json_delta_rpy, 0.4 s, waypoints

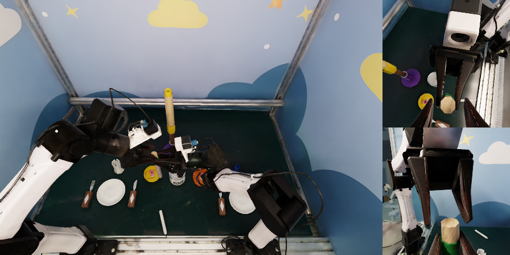R 211 45 322, -12 96 26, 99 12 1, 22. L 208 54 358, 21 -70 -69, -96 -27 -1, 42. Camera -125 -53 885, 64 -2 -77, -1 -100 2

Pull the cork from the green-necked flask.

{"right": {"position": {"x": 0.2, "y": 0.1, "z": -0.4}, "rotation": {"roll": -0.1, "pitch": 0.1, "yaw": 0.0}, "grip": 0.11}, "left": {"position": {"x": 2.8, "y": -3.9, "z": -6.8}, "rotation": {"roll": 0.4, "pitch": 0.3, "yaw": 0.5}, "grip": 0.42}}
